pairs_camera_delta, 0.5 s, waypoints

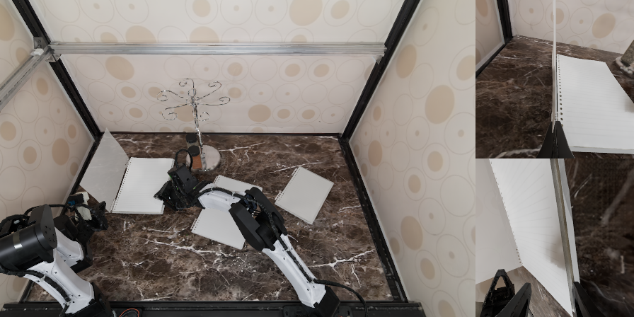R -283 151 979, -76 24 61, 59 65 48, 45. L -476 164 926, 8 -56 82, 98 -9 -15, 2. Camera 886, 1 -64 -77

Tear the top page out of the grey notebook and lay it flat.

R: position x=+0 y=+0 z=+1 rotation rx=+0.1 ry=+0.2 rz=+0.0 grip=+1 | L: position x=+4 y=+0 z=+0 rotation rx=+0.1 ry=-0.1 rz=+0.3 grip=-2
